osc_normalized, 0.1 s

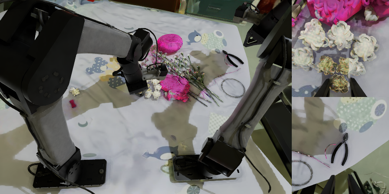R 427 -431 119, 26 10 -96, 73 -68 12, 23. L 281 -7 16, 4 -19 -98, -97 -22 1, 33. Camera -80 -2 562, 52 -4 -85, -5 -100 2

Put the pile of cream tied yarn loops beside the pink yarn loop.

[0.000, 0.000, 0.000, 0.000, 0.000, 0.000, 0.52, 0.000, 0.000, 0.000, 0.000, 0.000, 0.000, 0.36]
